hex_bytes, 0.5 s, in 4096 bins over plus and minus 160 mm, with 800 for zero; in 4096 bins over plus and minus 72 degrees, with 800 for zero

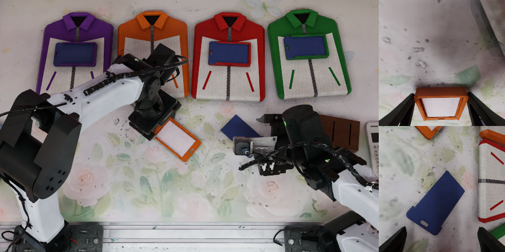R 155 820 228, -41 80 43, 5 -45 89, 89. L -80 853 273, 16 98 -13, 64 0 77, 66. Camera 872, -1 95 30, 100 1 0

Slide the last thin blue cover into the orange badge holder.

8037FD7FE80480FD1204980080080080080080062D
